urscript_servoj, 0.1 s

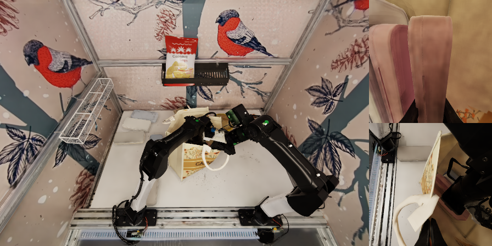R joints 34 84 98 -76 -30 -47, 219 -59 300, 4 64 -77, 100 -3 2, 4. L joints -43 126 117 -78 10 5, 303 -15 109, -9 -15 -99, -73 -66 16, 27. Camera -124 58 887, 64 1 -77, 0 -100 -1
servoj([0.5974, 1.4713, 1.7164, -1.3343, -0.5198, -0.8271]) # right
rq_move(245) # right
servoj([-0.7499, 2.2021, 2.0451, -1.3557, 0.1762, 0.0849]) # left
rq_move(180) # left

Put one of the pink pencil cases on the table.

rq_move(255) # right
servoj([-0.6972, 2.0473, 2.0687, -1.3288, 0.1988, 0.0042]) # left
rq_move(196) # left
